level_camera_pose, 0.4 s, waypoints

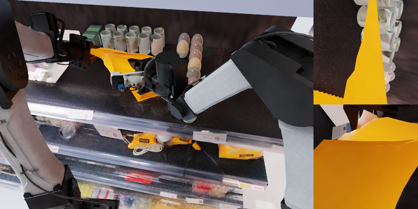R -89 384 493, -67 10 74, 15 -96 26, 35. L -225 401 603, 44 49 75, 20 -87 45, 29. Camera 549, -2 76 65, 100 2 0
R478596373433510574515404526035 L444600401544549575520413545029

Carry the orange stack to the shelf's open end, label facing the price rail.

R481588367424507565512404524000 L445591393540541582515409539000
